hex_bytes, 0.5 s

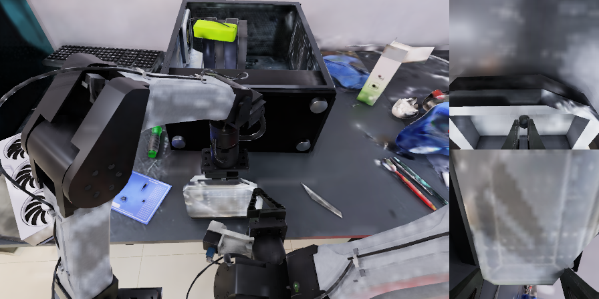R 72 479 239, -10 24 97, -1 -97 24, 80. L 6 515 316, 1 99 -12, 100 -1 2, 10. Camera 564, 1 77 63, 100 -1 0

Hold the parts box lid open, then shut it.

8008008008008008003DF801803807804800800F0A
